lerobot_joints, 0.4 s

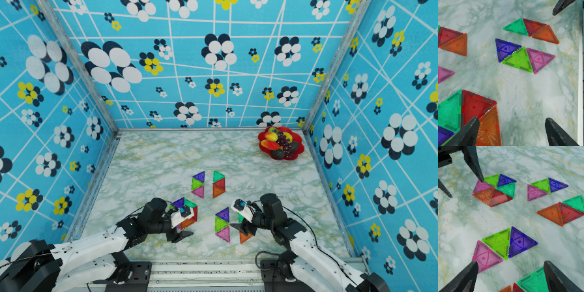R joints 27 47 14 -8 -30 -25, 178 -120 98, 35 75 -57, 91 -41 2, 71. L joints -42 61 16 2 23 18, 157 72 72, 22 -74 -64, -95 -32 4, 71. Camera -116 -49 898, 64 -1 -77, -1 -100 0
{"right_j1.pos": 27.4, "right_j2.pos": 46.8, "right_j3.pos": 13.9, "right_j4.pos": -8.0, "right_j5.pos": -30.1, "right_j6.pos": -25.2, "right_grip.pos": 77, "left_j1.pos": -42.1, "left_j2.pos": 61.1, "left_j3.pos": 15.7, "left_j4.pos": 2.1, "left_j5.pos": 23.3, "left_j6.pos": 18.2, "left_grip.pos": 77}

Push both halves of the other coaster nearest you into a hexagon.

{"right_j1.pos": -1.2, "right_j2.pos": 40.4, "right_j3.pos": 14.4, "right_j4.pos": -40.5, "right_j5.pos": -51.9, "right_j6.pos": -60.6, "right_grip.pos": 76, "left_j1.pos": -56.8, "left_j2.pos": 69.8, "left_j3.pos": 18.5, "left_j4.pos": 15.9, "left_j5.pos": 11.4, "left_j6.pos": 7.6, "left_grip.pos": 77}
